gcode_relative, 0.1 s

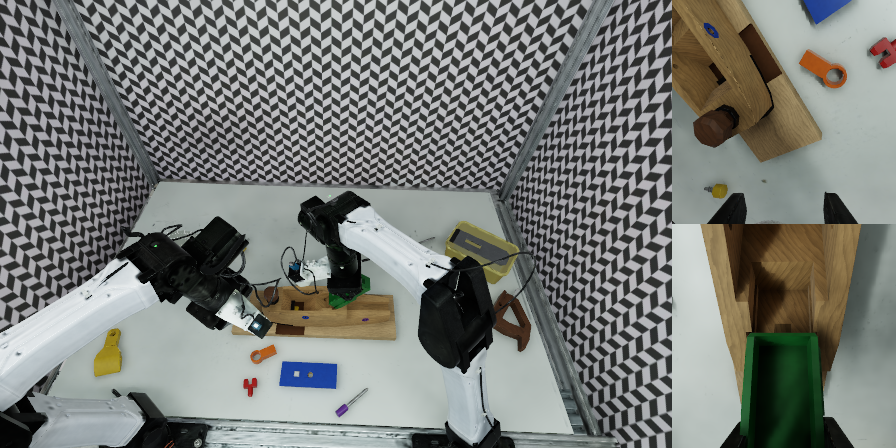R 286 -68 133, 0 -11 -99, 100 2 0, 39. L 208 151 176, 21 -16 -97, -82 52 -26, 45. Camera -110 -51 817, 65 2 -76, 4 -100 1

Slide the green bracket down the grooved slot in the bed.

T1 G91 G1 X-0.2 Y-0.4 Z-2.4 A0.0 B0.0 C0.0 S0.0
T2 G91 G1 X0.0 Y0.0 Z0.0 A0.0 B0.0 C0.0 S44.6
